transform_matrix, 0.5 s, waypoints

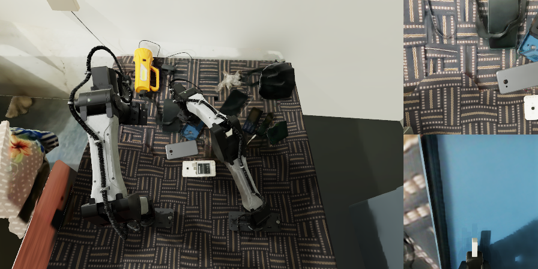R 431 60 41, 20 -6 -98, -45 -89 -4, 9. L 274 250 312, 46 -2 -89, 0 -100 2, 94. Camera -132 13 932, 49 0 -87, 4 -100 2
right matrix: 0.872 -0.447 0.198 0.431 -0.445 -0.894 -0.059 0.060 0.204 -0.037 -0.978 0.041; gripper: 0.009
left matrix: 0.886 -0.005 0.464 0.274 0.004 -1.000 -0.017 0.250 0.464 0.017 -0.886 0.312; gripper: 0.094

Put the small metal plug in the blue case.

right matrix: 0.877 -0.442 0.190 0.430 -0.440 -0.896 -0.053 0.059 0.194 -0.037 -0.980 0.038; gripper: 0.000
